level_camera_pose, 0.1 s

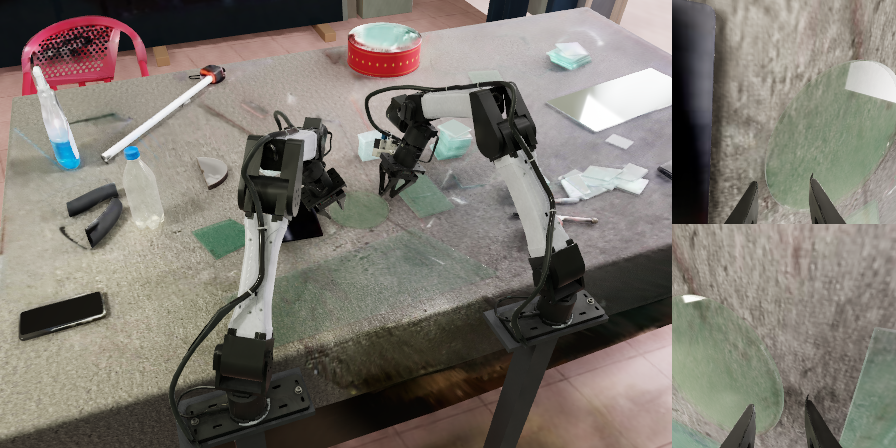R 127 866 1140, -38 92 -12, 82 39 42, 31. L -3 866 1068, 35 91 23, 82 -41 39, 31. Camera 891, 0 65 76, 100 0 0
R532717535462592488582539542031 L499717517535591523582459539031

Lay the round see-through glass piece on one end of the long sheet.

R531717534460591485581542541030 L499717516536591522582458539030
